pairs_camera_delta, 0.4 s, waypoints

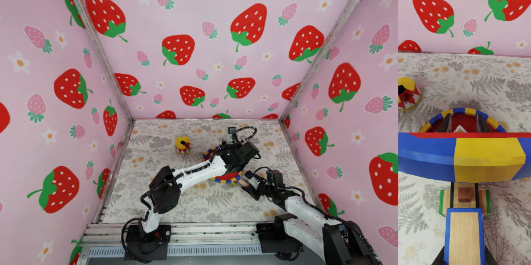R 248 288 876, -61 7 79, 60 -61 52, 31. L 133 42 799, -10 -47 88, 100 -5 8, 25. Camera 904, 2 -63 -78

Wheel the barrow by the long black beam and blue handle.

R: position x=+0 y=+0 z=+0 grip=-31 | L: position x=-9 y=-8 z=-7 rotation rx=+0.0 ry=+0.1 rz=-0.3 grip=-3
